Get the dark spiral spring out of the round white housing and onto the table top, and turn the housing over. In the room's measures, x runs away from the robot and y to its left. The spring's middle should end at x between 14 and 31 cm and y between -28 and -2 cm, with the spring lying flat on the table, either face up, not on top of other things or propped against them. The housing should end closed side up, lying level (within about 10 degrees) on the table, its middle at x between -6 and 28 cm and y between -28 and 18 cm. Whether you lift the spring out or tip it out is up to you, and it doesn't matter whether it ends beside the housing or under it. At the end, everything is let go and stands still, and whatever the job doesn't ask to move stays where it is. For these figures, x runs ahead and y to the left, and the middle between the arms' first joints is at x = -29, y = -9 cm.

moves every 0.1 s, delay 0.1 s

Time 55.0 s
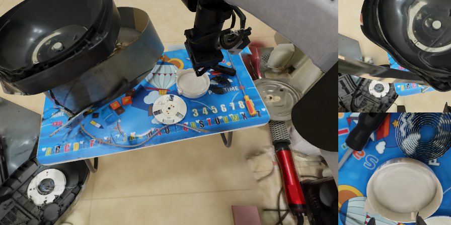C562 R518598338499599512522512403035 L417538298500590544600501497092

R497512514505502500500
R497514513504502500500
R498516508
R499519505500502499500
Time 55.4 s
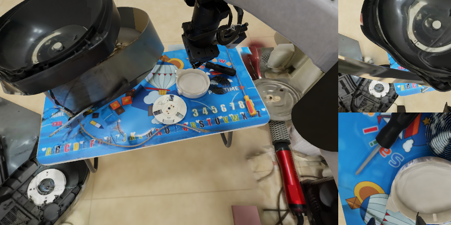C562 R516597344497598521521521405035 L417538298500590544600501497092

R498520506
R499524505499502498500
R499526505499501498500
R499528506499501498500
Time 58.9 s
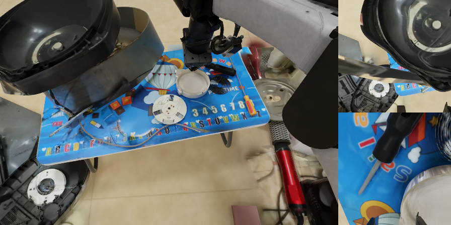C562 R517604348500597524505524403034 L417538298500590544600501497092

R502524499496502498500
R502527498496502498500
R502528498495501498500
R502527498496501498500
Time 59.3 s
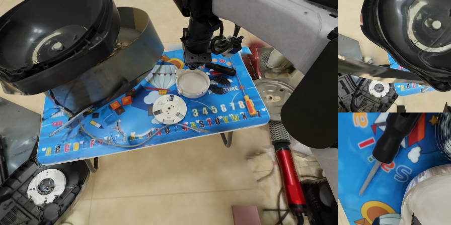C562 R517604348500597525503524403027 L417538298500590544600501497092

R503526497496501498500
R503523497496501498500
R504522495495501497500
R503520496496501498500
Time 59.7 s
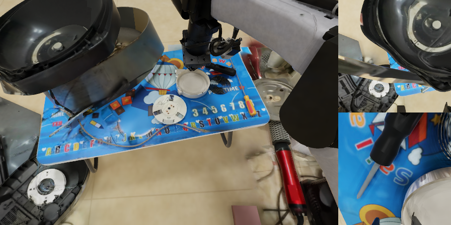C562 R516606348500597524503524403027 L417538298500590544600501497092

R503520497496501498500
R503518497496501498500
R502514498497501498500
R500505500
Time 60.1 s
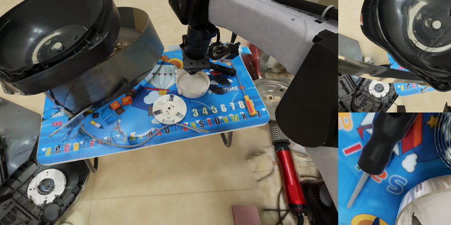C562 R517610347502598521503521402027 L417538298500590544600501497092

R499498502
R500498502
R501498501
R500498501
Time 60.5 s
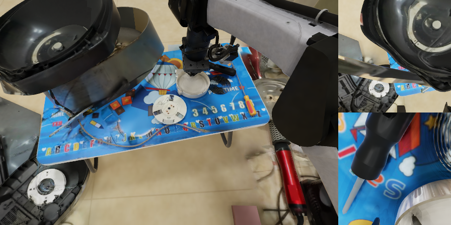C562 R517611347502598521503521402027 L417538298500590544600501497092

R500498501
hold
hold
hold
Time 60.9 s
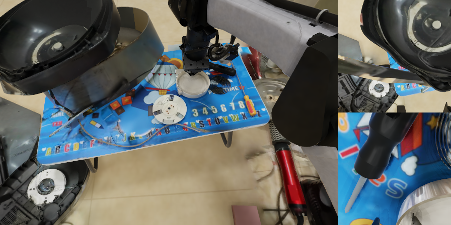C562 R517611348502598521503521402027 L417538298500590544600501497092

R500499500500500500479
R500499500500500500478
R500500500500500500492
hold
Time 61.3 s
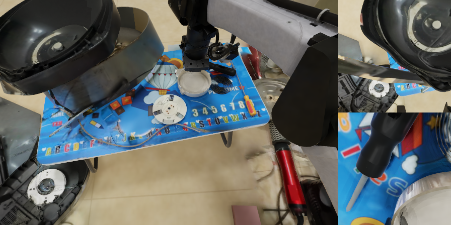C562 R517610348502598522503521402006 L417538298500590544600501497092

R500502499
R500502499
R500502499500500500506
hold
R501502498
R501502498
R501502498
R501502498
R501501498
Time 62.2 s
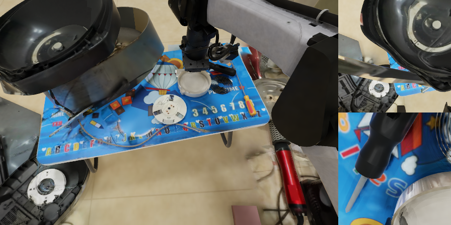C562 R517611348502598521502521402006 L417538298500590544600501497092

R501501498
R501500498
hold
R500492500501500501500
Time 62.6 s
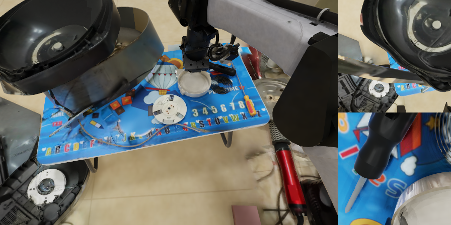C562 R517611348502598521502521402006 L417538298500590544600501497092

R499483502502500502500
R498475504504500503500
R496467507506499504500
R496467507507499504500
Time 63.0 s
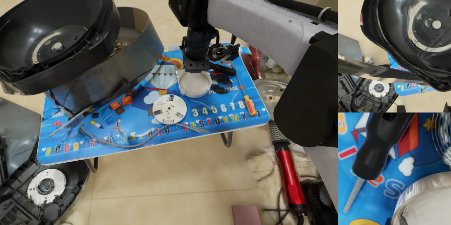C562 R517611347503598521502521402006 L417538298500590544600501497092

R495467507507500504500
R496468506506500504500
R495468508507500504500
R495468508507500504500
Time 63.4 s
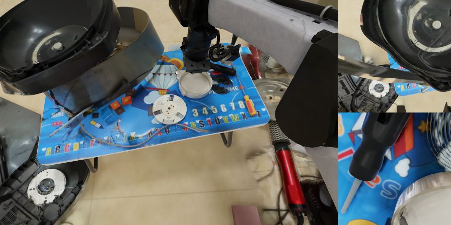C562 R518611346503598520503520402006 L417538298500590544600501497092

R495468508507500504500
R496471508506500504500
R497480506504500503500
R497490505
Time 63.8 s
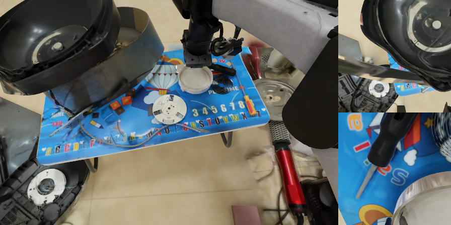C562 R517604348501597524502524403006 L417538298500590544600501497092

R497496503
R498500501
R499504500
R500506499
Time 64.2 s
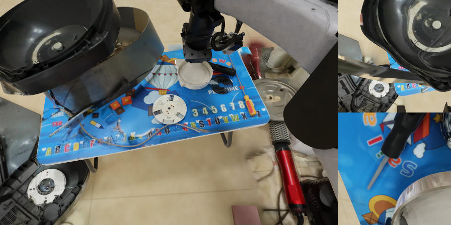C562 R516601349500596527502527404006 L417538298500590544600501497092

R500506499
R499506499
R499506499
R500506499
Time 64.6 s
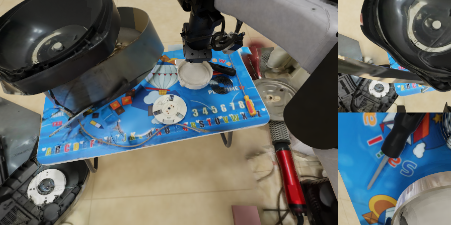C562 R516601349499596527502527404006 L417538298500590544600501497092

R500507499
R500507499
R499504499506496498500
R498502500513492497500
R501492494516489497500
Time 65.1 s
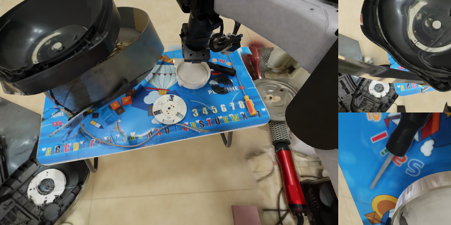C562 R515604350498595530502530405006 L417538298500590544600501497092

R500469494521487498500
R499461497523486499500
R501466496522487499500
R500472495521487499500
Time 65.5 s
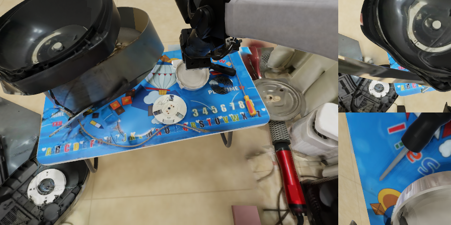C562 R514601351490586549511550414006 L417538298500590544600501497092

R499475494520487500500
R497474494520486501500
R496474494520486502500
R494474494520485504500
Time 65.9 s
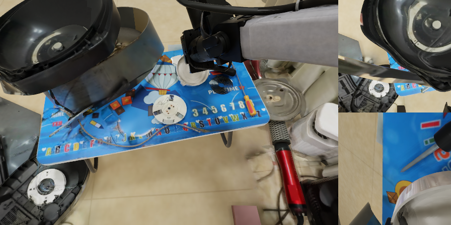C562 R512596352480572566518569430006 L417538298500590544600501497092

R494476494519485505500
R493479494518485506500
R493480494518485507500
R495481495518485508500
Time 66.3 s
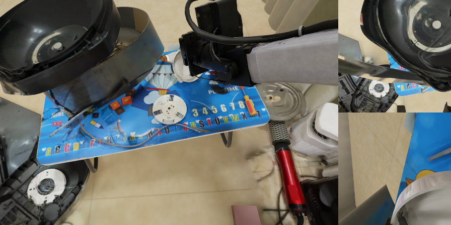C562 R508592352465554576520584450006 L417538298500590544600501497092

R495483496518485508500
R493487496517485509500
R491496495515485509500
R491511494512485508500
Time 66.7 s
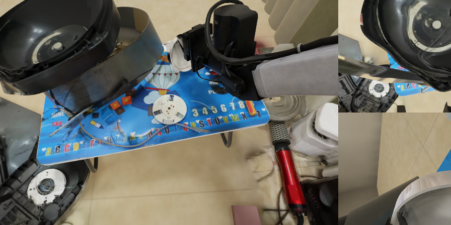C562 R506583354449528581513596475006 L417538298500590544600501497092

R491522493510485508500
R491523494510484509500
R491520494509485509500
R493516494505488506500
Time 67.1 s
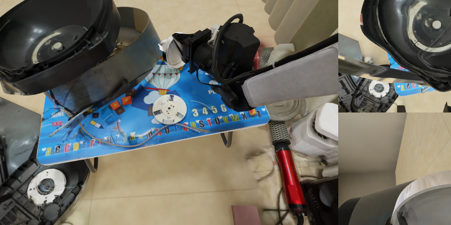C562 R503585355436507577503600493006 L417538298500590544600501497092

R495508496502492504500
R497501498502495503500
R499504499501498502500
R501505500
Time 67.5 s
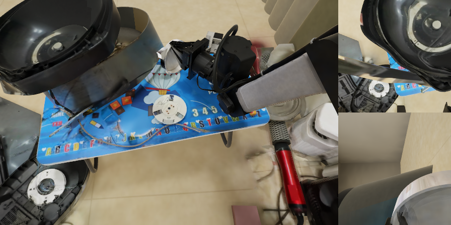C562 R501589354430503572500600496006 L417538298500590544600501497092

R502507500
R501508500
R502508500
R502508499
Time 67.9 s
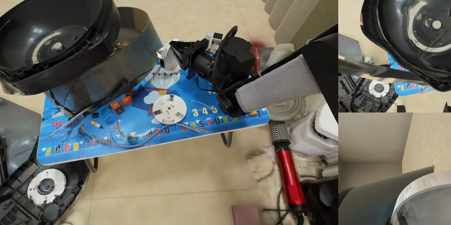C562 R501589354430501572499600497006 L417538298500590544600501497092

R502508499
R502508499
R502508499
R502508499
R502508499
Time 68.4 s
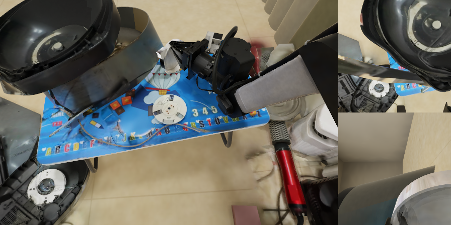C562 R501589354430500571498600498006 L417538298500590544600501497092

R502508499
R502508499
R501507499
R501507500
R501507500
R501507500
R501507500
R501507499
R501506500
R501506500
R501506500
R501506499
R501506499
R501506499
R501506499
R501507498498500499514
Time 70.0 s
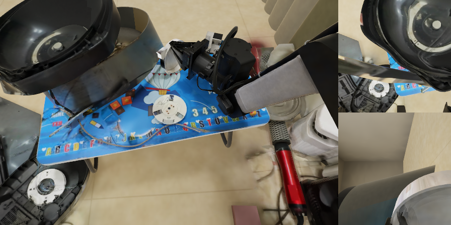C562 R501589354430500571498600498006 L417538298500590544600501497092

R502509498498500499505
R505506495
R508504493498500498500
R512505491497501497500
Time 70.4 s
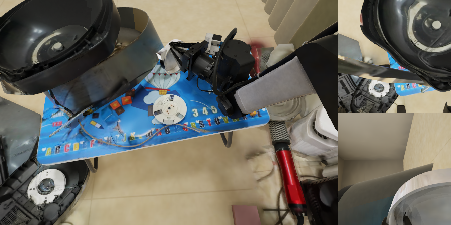C562 R500589353429500570498600498012 L417538298500590544600501497092

R515503490497502496500
R516502488497502496500
R516502488497501496500
R515501488497501496500
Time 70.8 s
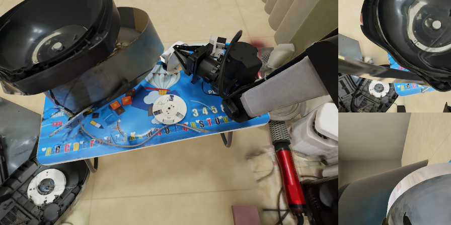C562 R504590350429502570499600496012 L417538298500590544600501497092

R514500488497501496500
R511500490498501496500
R509500491498501496500
R509500491498500496500
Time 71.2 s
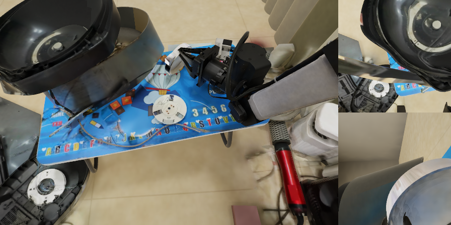C562 R507590348429505570501600494012 L417538298500590544600501497092

R510500490498500496500
R508500492499500497500
R505497494500501497514
R503494496500501497514
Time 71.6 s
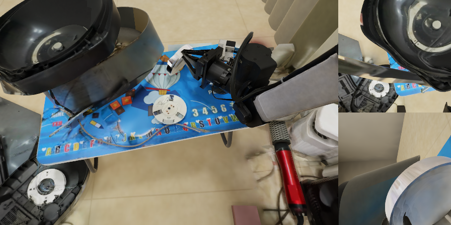C562 R509591346429508570502600492015 L417538298500590544600501497092

R502491497501501498507
R501487498
R501487498
R501487498
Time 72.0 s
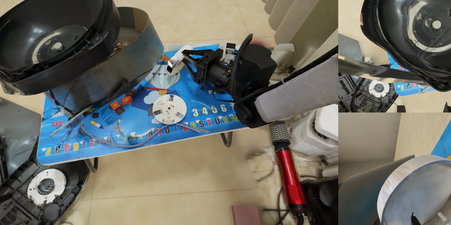C562 R509592346429510570504599489026 L417538298500590544600501497092

R501487498
R501487498
R500487499503500499500
R500487500503500500500
R499488500503500500500
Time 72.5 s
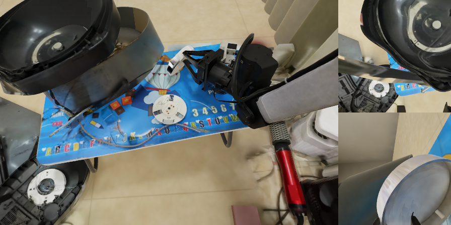C562 R510592345430512570505599488026 L417538298500590544600501497092

R499489500503500501500
R498489501503500501500
R498489501503500501500
R498490501503500501500
R499490502
R499490502
R499490502
R499490502
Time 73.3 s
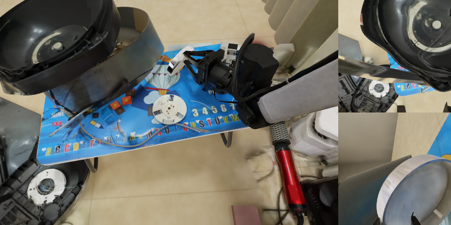C562 R510592345430513571506599488026 L417538298500590544600501497092

R499492501
R499494501
R499496501
R500497501
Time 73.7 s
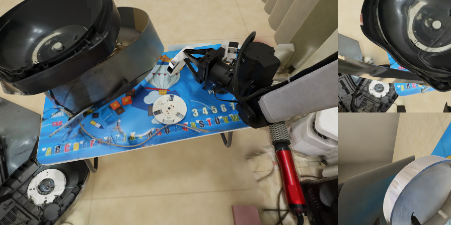C562 R510591345430512571506599489026 L417538298500590544600501497092

R500497501
R499498501
R499498501
R500498501
hold
hold
R499498501
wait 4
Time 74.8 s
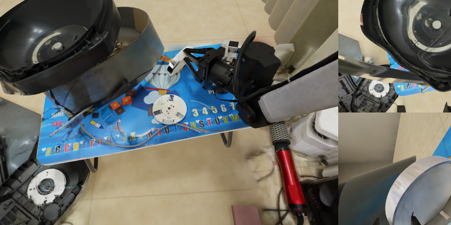C562 R510590345430511571505599490026 L417538298500590544600501497092

hold
hold
hold
R501504500500500500488
R502508500500500500488
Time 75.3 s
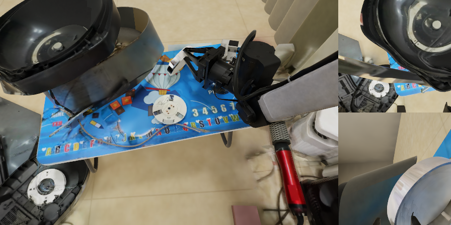C562 R510590345430511571505599490023 L417538298500590544600501497092

R502509499499500500494
R502512498
R504514496497500498500
R505514495496500498500
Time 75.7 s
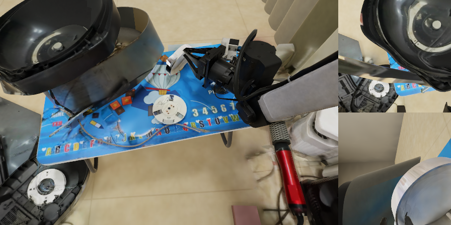C562 R510589345430509571504600492014 L417538298500590544600501497092

R507514494495500497500
R508514492495500497500
R507509493495500497512
R505506493496499498512
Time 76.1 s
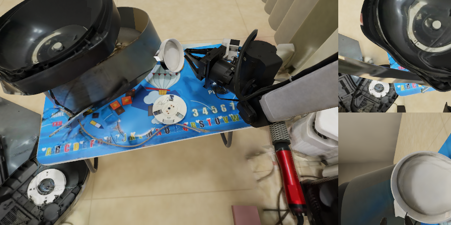C562 R511589345431510571506599491017 L417538298500590544600501497092

R504506494497499498506
R504509494497499498500
R504513494496500498500
R504513494496500498500
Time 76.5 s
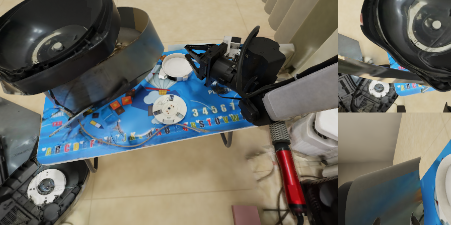C562 R511587345431511571506599491026 L417538298500590544600501497092

R504513494496500498500
R504513494496500499500
R504511495497500499500
R503507497
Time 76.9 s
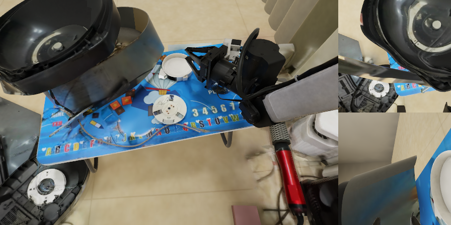C562 R511589344431513571507599489026 L417538298500590544600501497092

R501505498
R500503499
R500502499
hold
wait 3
